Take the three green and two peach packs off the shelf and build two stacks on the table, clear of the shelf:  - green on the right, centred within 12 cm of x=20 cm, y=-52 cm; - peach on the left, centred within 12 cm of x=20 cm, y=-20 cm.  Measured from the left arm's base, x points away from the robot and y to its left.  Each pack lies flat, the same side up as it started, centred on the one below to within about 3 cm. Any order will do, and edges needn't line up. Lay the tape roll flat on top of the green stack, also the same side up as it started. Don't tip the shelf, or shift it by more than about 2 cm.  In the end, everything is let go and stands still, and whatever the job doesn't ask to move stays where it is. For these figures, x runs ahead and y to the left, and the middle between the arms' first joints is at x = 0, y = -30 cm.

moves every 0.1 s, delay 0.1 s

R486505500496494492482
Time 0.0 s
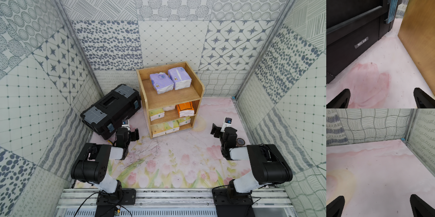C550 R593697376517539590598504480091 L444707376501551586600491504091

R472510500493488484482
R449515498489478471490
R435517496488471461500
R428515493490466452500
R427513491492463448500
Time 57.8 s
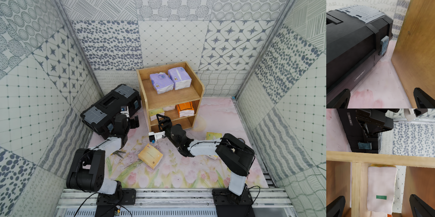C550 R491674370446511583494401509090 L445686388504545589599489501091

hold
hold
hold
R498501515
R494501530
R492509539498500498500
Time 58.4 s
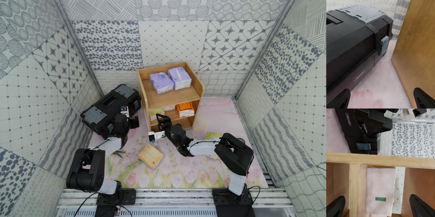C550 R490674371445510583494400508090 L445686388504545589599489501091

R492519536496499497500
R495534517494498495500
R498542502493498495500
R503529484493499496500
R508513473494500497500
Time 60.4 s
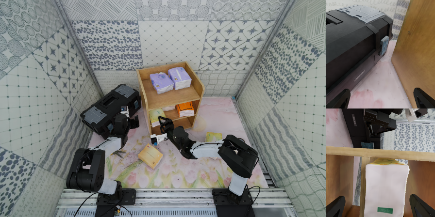C550 R493675367445512583493401510090 L445686388504545589599489501091

R503493495
R503494495
R503496497
R502500498
R501503499
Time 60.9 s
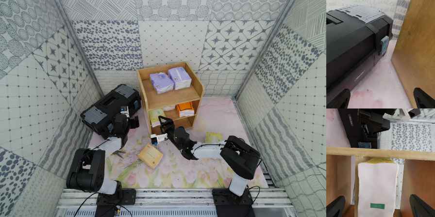C550 R494673366445510583495401509090 L445686388504545589599489501091

R500503500
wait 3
R494510510498499498500
R488519521497498496500
R487527522496498496500
R489534519495498497500
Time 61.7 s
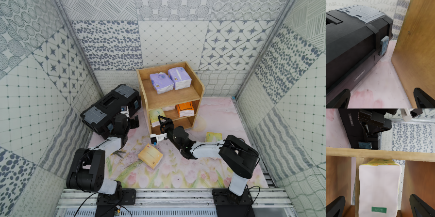C550 R493674368446511583494401509090 L445686388504545589599489501091

R495538508494498496500
R497536503494498497500
R503531493491499494500
R507527484489500492500
R510526479488500490500
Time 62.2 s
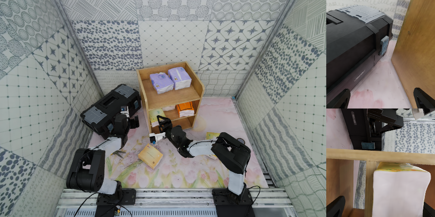C550 R492678371445511583494401510090 L445686388504545589599489501091

R511524478487500490500
R505510486494500494500
R501496494500500499500
R498490498504500501500
R497482500506500503500
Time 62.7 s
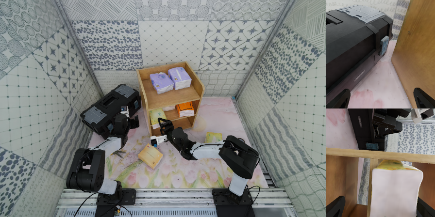C550 R493678366446517582491401514090 L445686388504545589599489501091

R498483500505500504500
R499487501504500503500
R499490501502501502500
R500492501
R500493501
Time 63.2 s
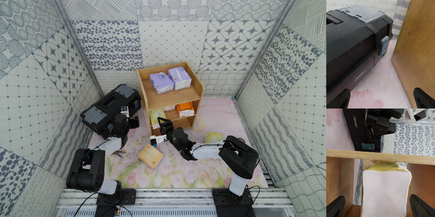C550 R493675365445513583492401510090 L445686388504545589599489501091

R499493501
R499494501
R499495501
R499496501
R499496501
R498497501
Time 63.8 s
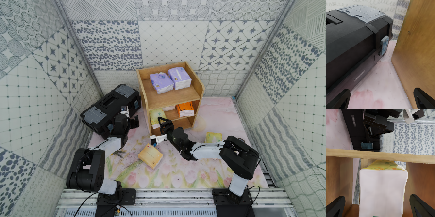C550 R493674366446512583493401510090 L445686388504545589599489501091

R498498500
hold
hold
hold
hold
R500501500500500500460
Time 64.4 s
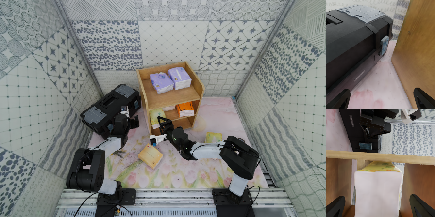C550 R493673366446511583494401509090 L445686388504545589599489501091

R500501500500500500460
R500501500500500500460
R500501500500500500473
R500501500500500500480
R500500500500500500483
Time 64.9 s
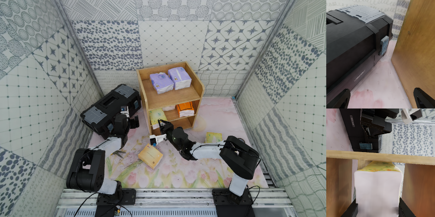C550 R493673366446511583493401509043 L445686388504545589599489501091

R500500500500500500483
R500500500500500500483
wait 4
R505498492498500499490
R510495483496500497490
R521492456496500497490
R530492434497500498490
R549500435494507498490
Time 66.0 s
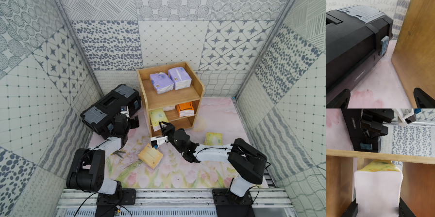C550 R495670357445513582491401510043 L445686388504545589599489501091

R565507451492515498490
R588517479489526498490
R603527496487534497490
R609536506487540495490
R611541510488543492490
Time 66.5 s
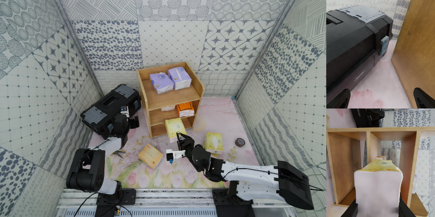C550 R521667340460518590497402518043 L445686388504545589599489501091

R612543505490544491490
R613542498492544490490
R605538489495540490490
R596534485497537490490
R565538487497526491490
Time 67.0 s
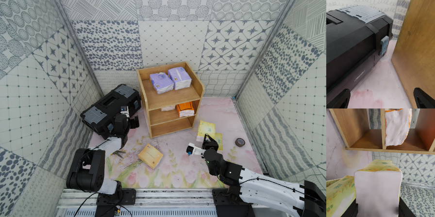C550 R560676340510525596506403525042 L445686388504545589599489501091

R539541491497516492490
R518535496498509495490
R510524498501505499490
R507509500503505502490
R506503500504504503490
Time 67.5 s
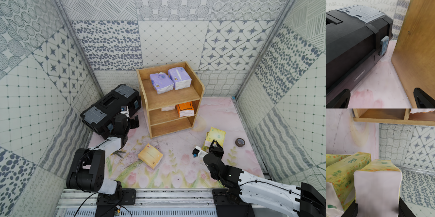C550 R570687338525527593503404527042 L445686388504545589599489501091

R507501500503504501490
R507503499501504500490
R508506499500504498490
R508506498500503498490
R507506498500503498490
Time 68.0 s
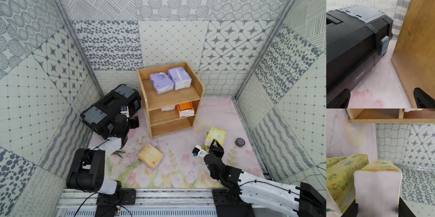C550 R570686338526525593507403524042 L445686388504545589599489501091

R506505499
R503502500
hold
hold
hold
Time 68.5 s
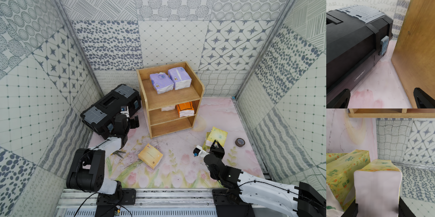C550 R572687338528525593506403524042 L445686388504545589599489501091

hold
R499500500500499500531
R499500500500499500531
R499500500500499500521
hold
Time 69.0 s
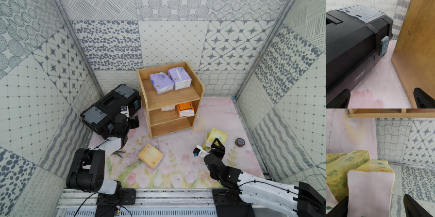C550 R572687338529524593507403523072 L445686388504545589599489501091

hold
hold
R498498500496499501500
R497496501492498503500
R497496502488498504500
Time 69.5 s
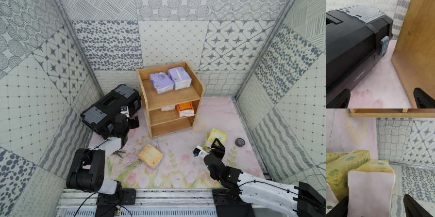C550 R572688338529524593506403524072 L445686388504545589599489501091

R496495503485498506500
R497500502481498505500
R498505500477498505500
R496504490481498504500
R494503481487498503500
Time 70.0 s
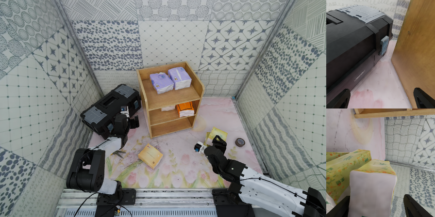C550 R573684340528542587512409540072 L445686388504545589599489501091

R493505473491498501500
R495504472493500500500
R499499473496503500500
R502496475499504500500
R505489475500505499500
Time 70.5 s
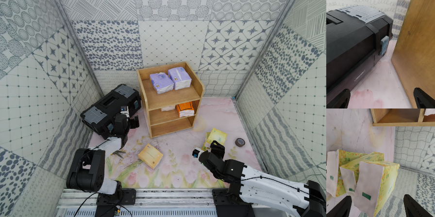C550 R568686332522551583511414549072 L445686388504545589599489501091

R506481476500505499500
R484476492503501501500
R463477507505497503500
R442479526507493503500
R426476538509488504500
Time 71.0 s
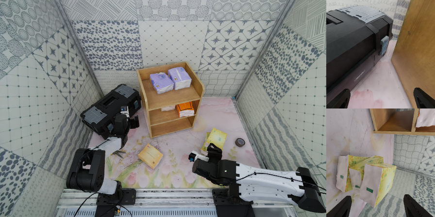C550 R559682327519551584510414550072 L445686388504545589599489501091

R420468548514486505500
R419459553518485505500
R422452554521484504500
R426447554523484504500
R431447549524483503500
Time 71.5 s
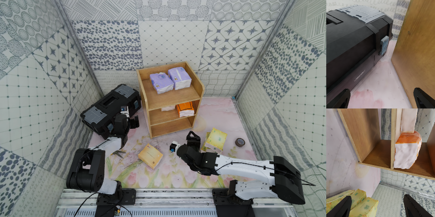C550 R534676345507537593503407537072 L445686388504545589599489501091

R435449543525482502500
R450457532521486501500
R465463523518490501500
R479468513513494502500
R486474507509496503500
